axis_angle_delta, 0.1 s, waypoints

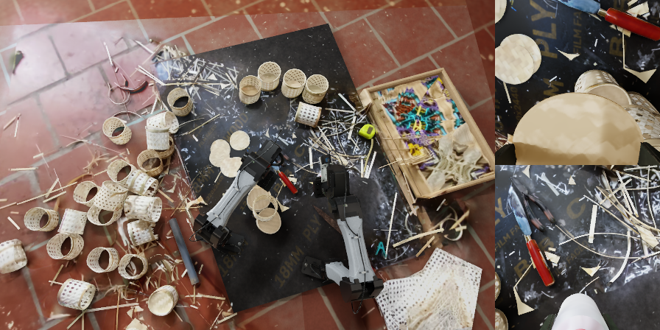R 306 -84 243, 48 24 -84, 44 -90 0, 32. L 250 144 232, 11 -1 -99, -28 -96 -2, 86. Camera -30 97 1423, 25 8 -96, 29 -96 0

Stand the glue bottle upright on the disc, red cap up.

right position: -0.1 1.9 1.8; rotation: 0.49 -0.34 0.80 1.8; gripper: 2.1
left position: -3.5 -1.5 2.3; rotation: -0.10 -0.85 0.51 4.1; gripper: 8.0
